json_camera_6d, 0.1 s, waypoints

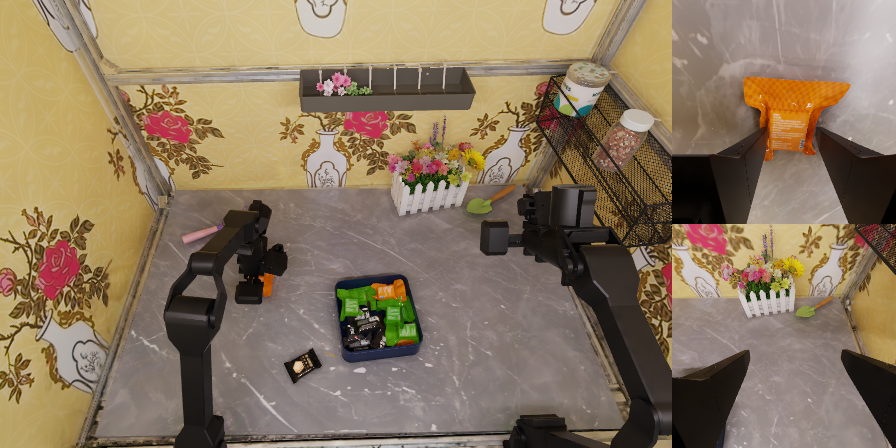R 355 10 769, 0 -20 98, 100 -2 0, 85. L -213 153 1010, -10 63 77, 3 78 -63, 44. Camera 898, -1 -63 -78
{"right": {"position": [0.355, 0.010, 0.769], "rotation": [-0.019, -0.980, -0.197, 1.000, -0.019, 0.000], "gripper": 0.085}, "left": {"position": [-0.213, 0.153, 1.010], "rotation": [0.995, 0.035, 0.097, 0.034, 0.775, -0.631], "gripper": 0.044}}

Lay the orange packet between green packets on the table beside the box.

{"right": {"position": [0.355, 0.010, 0.768], "rotation": [-0.021, -0.980, -0.199, 1.000, -0.021, 0.001], "gripper": 0.085}, "left": {"position": [-0.211, 0.132, 0.985], "rotation": [0.995, 0.030, 0.092, 0.036, 0.773, -0.634], "gripper": 0.045}}
